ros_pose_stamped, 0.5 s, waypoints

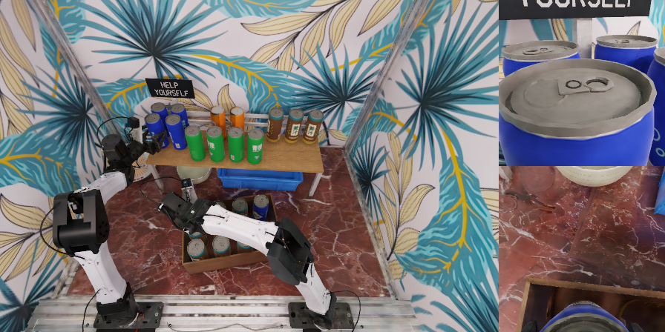R 300 119 153, 63 16 -76, 28 -96 3, 56. L 577 287 271, 88 -47 2, -47 -88 -1, 69. Camera -98 -59 896, 63 -2 -78, 0 -100 2
right_pose: {position: {x: 0.3004, y: 0.1188, z: 0.1531}, orientation: {x: -0.929, y: -0.136, z: -0.342, w: 0.035}}
right_gripper: {position: 0.0560}
left_pose: {position: {x: 0.5773, y: 0.2865, z: 0.2713}, orientation: {x: 0.679, y: -0.173, z: 0.694, w: 0.167}}
left_gripper: {position: 0.0690}

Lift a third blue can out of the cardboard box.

right_pose: {position: {x: 0.3031, y: 0.1199, z: 0.1774}, orientation: {x: -0.925, y: -0.133, z: -0.354, w: 0.041}}
right_gripper: {position: 0.0438}
left_pose: {position: {x: 0.5228, y: 0.3117, z: 0.2592}, orientation: {x: 0.693, y: -0.168, z: 0.678, w: 0.176}}
left_gripper: {position: 0.0692}
